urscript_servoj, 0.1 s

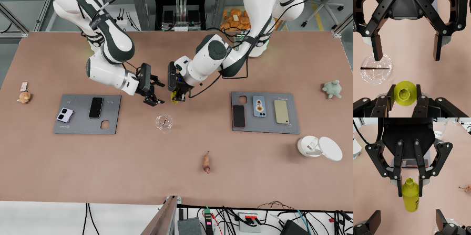R joints 9 13 28 -118 63 142 -105, 482 -45 270, -3 76 -65, 100 3 0, 89. L joints -28 18 -18 -106 -19 141 58, 483 8 264, 1 -42 -91, -100 -3 1, 36. Camera 885 49 1048, -34 -3 -94, -3 100 -3
servoj([0.1511, 0.2269, 0.4887, -2.0557, 1.0994, 2.4780, -1.8270]) # right
rq_move(2) # right
servoj([-0.4814, 0.3154, -0.3126, -1.8481, -0.3359, 2.4685, 1.0144]) # left
rq_move(153) # left

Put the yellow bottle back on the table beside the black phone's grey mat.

rq_move(0) # right
servoj([-0.4883, 0.3190, -0.3154, -1.8352, -0.3311, 2.4623, 1.0087]) # left
rq_move(253) # left
